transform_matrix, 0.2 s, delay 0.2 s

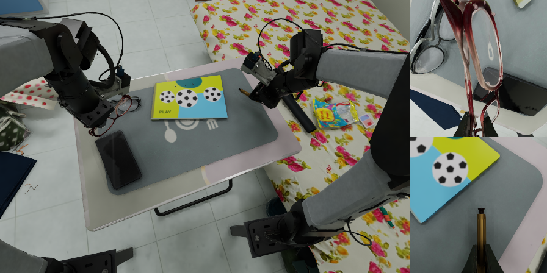R 381 -267 49, 35 34 -87, 70 -71 0, 10. L 333 165 80, -1 1 -100, -74 -67 0, 15. Camera 52 -1 569, 38 -16 -91, -19 -98 10
right matrix: 0.618 0.702 0.354 0.381 0.613 -0.712 0.343 -0.267 0.493 0.005 -0.870 0.049; gripper: 0.010
left matrix: 0.669 -0.744 -0.012 0.333 -0.743 -0.669 0.008 0.165 -0.013 0.004 -1.000 0.080; gripper: 0.015

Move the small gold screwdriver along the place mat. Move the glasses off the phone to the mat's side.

right matrix: 0.654 0.671 0.349 0.375 0.583 -0.741 0.333 -0.272 0.482 -0.015 -0.876 0.020; gripper: 0.004
left matrix: 0.169 -0.985 -0.014 0.365 -0.985 -0.170 0.010 0.178 -0.013 0.012 -1.000 0.052; gripper: 0.010
